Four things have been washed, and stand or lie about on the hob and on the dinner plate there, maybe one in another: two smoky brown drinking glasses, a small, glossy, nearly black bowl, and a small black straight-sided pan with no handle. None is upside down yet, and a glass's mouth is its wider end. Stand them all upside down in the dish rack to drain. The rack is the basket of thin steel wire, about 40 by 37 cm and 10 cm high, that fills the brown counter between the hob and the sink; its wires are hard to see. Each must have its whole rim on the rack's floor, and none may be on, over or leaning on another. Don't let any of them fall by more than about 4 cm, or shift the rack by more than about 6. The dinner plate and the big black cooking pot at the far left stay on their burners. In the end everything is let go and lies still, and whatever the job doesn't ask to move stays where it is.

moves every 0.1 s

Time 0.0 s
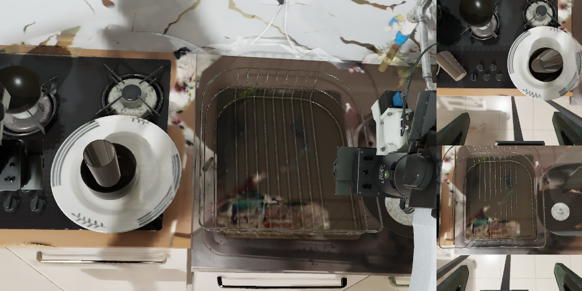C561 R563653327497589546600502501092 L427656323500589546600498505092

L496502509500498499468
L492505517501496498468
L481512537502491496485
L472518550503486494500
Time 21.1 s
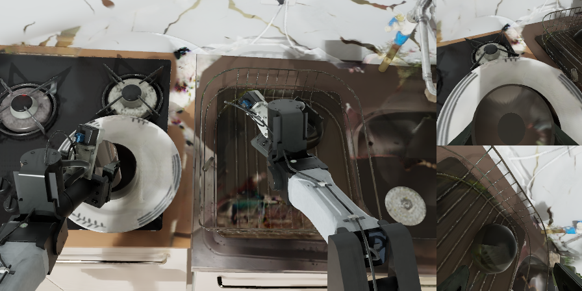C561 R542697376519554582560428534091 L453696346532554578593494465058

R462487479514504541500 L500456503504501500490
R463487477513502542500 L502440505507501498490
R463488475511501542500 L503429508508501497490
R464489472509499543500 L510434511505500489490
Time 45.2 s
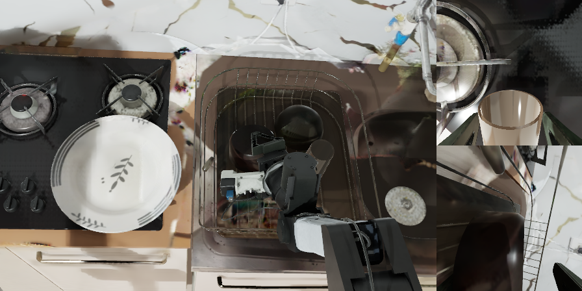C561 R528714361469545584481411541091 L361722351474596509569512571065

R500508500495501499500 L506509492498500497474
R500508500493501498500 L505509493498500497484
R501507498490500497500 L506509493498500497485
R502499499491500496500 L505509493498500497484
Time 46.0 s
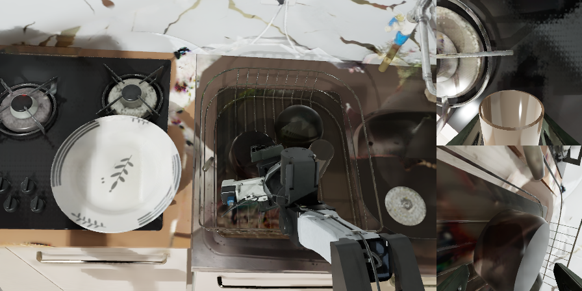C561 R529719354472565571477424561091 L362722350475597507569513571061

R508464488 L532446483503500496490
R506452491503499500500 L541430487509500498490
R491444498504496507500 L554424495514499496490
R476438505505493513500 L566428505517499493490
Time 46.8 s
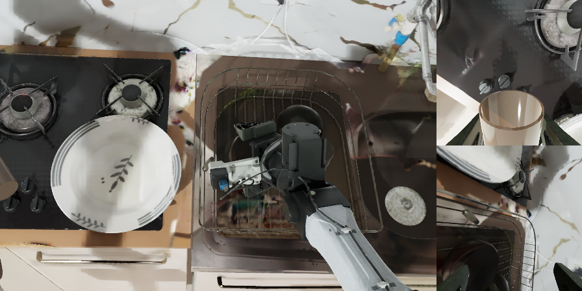C561 R514689350447555565488419558091 L398697347497598517571490569061

R438439479491479532500 L587467525513496475490
R443441474490479529500 L588465526512496473490
R459456477491483522500 L588463526511496472490
R472468481493487515500 L588460526509496471490
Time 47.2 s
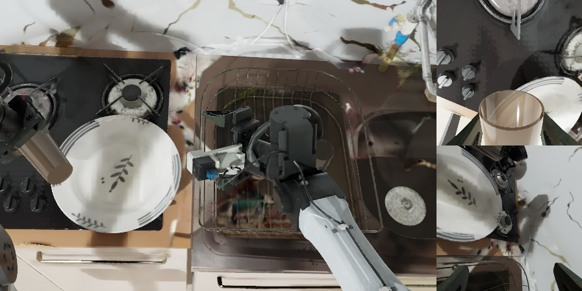C561 R500675346426542552498421561091 L420695353517596521567473569061

R486480488495492509500 L589460525507497470490
R491485492497495506500 L591463522503497468490
R495488495498496504500 L593471518498498467490
R496489496499497503500 L594476514495499467490
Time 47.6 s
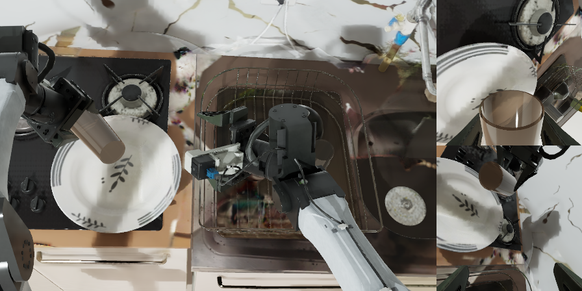C561 R497672344421540547500423564091 L449688360543587523556454569061

R496489496500497502500 L593480510492501467490
R497490497500497502500 L591481507491501468490
R497491497 L574483504492501472490
R498494498 L559485500493501477490
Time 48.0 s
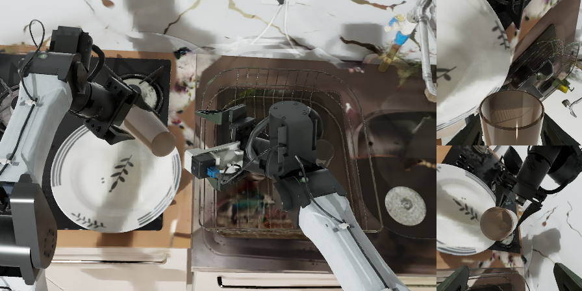C561 R496670343420539546500423564091 L472690362562577514547449572061

R499497499 L537482499496500483490
L523482498498499488490
L516483497499500491490
L513484496499500492490
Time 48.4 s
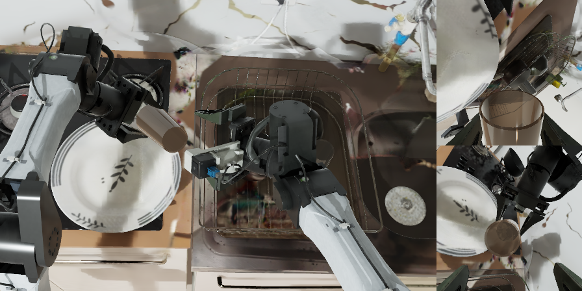C561 R496670343419538545499424564091 L478689363568573513542448574061

L513484496499501492490
L513485496499501493490
L511486496500501494490
L508488497501501496490
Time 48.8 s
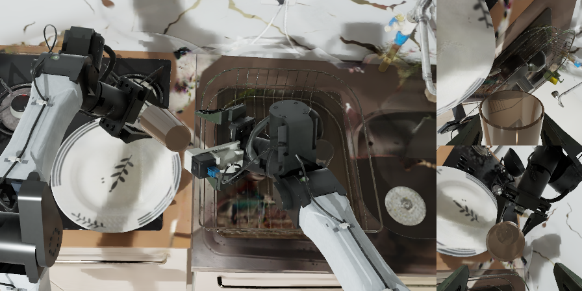C561 R496669343419538545499423564091 L480688362571570511540447575061

L505490499501501497490
L502491500
L500493500
L499493501
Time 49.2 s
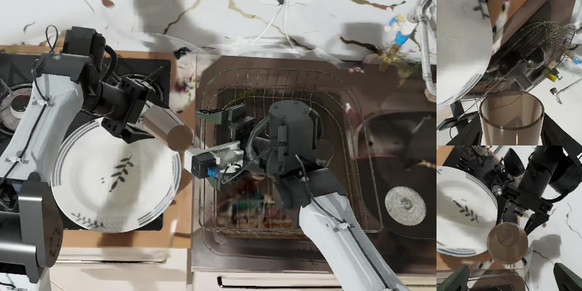C561 R496669343419538545499423564091 L481687362573568510539447576061

L499494501
L499494501
L499496501
L499497500
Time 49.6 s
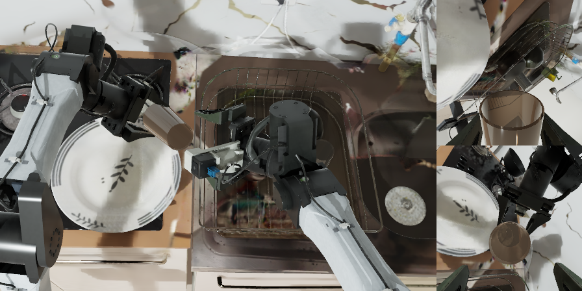C561 R496669343419538545499423564091 L481686362573568511539446575061

L499498500
L499498500
R496501500 L499498500
R492501501499500500500
R484504505
R479508510498501499500
R478515515497501499500
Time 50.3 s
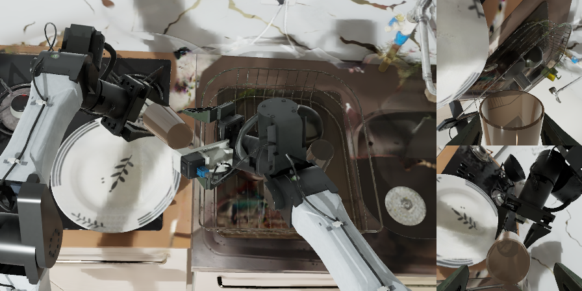C561 R490668343417537543498423563091 L481685362573568511539446575061

R479521517497502498500
R486519515497503498500
R490516512498503499500
R496511511498503499500
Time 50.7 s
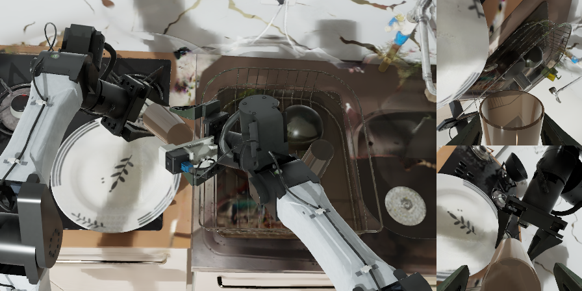C561 R485671346418538542498423564091 L481685362573568511539446575061

R498511509498503499500
R499511507498503499500
R499512506498502499500
R499512505498502499460
